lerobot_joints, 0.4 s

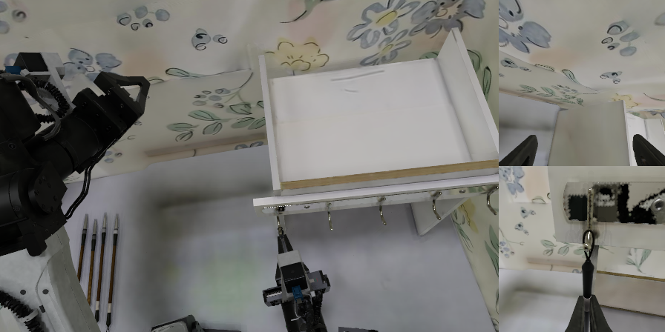R joints 87 66 30 30 72 5, 172 35 257, 96 27 -4, 27 -96 1, 6. L joints 18 80 117 -72 28 -30, 325 253 455, 83 -23 -51, 19 -74 65, 88. Camera 38 5 881, 40 14 -91, 5 -99 -13
{"right_j1.pos": 87.4, "right_j2.pos": 65.8, "right_j3.pos": 29.6, "right_j4.pos": 30.3, "right_j5.pos": 71.5, "right_j6.pos": 5.3, "right_grip.pos": 6, "left_j1.pos": 18.3, "left_j2.pos": 80.4, "left_j3.pos": 117.4, "left_j4.pos": -72.4, "left_j5.pos": 28.3, "left_j6.pos": -29.9, "left_grip.pos": 94}

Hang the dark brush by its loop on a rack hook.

{"right_j1.pos": 84.5, "right_j2.pos": 67.4, "right_j3.pos": 27.9, "right_j4.pos": 34.4, "right_j5.pos": 68.0, "right_j6.pos": 4.0, "right_grip.pos": 0, "left_j1.pos": 18.3, "left_j2.pos": 80.4, "left_j3.pos": 117.4, "left_j4.pos": -72.4, "left_j5.pos": 28.3, "left_j6.pos": -29.9, "left_grip.pos": 95}
